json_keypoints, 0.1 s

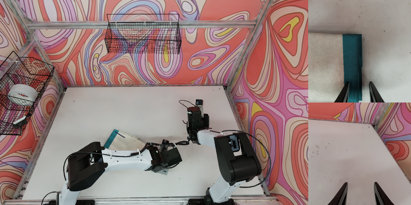R 426 -319 105, 77 -44 -47, -33 -90 30, 39. L 187 -81 26, 33 -8 -94, -34 -94 -4, 30. Camera -123 -55 887, 63 0 -77, -1 -100 0
{"right": {"points": [334.0, -266.7, 161.3, 435.9, -292.6, 96.3, 416.3, -345.9, 114.1]}, "left": {"points": [147.1, -71.9, 139.2, 178.5, -104.7, 25.4, 195.3, -57.7, 27.4]}}

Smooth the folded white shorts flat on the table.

{"right": {"points": [333.8, -266.7, 161.0, 435.7, -292.3, 95.8, 415.9, -346.4, 113.9]}, "left": {"points": [145.5, -68.5, 133.4, 176.8, -99.6, 19.2, 193.3, -53.8, 21.6]}}
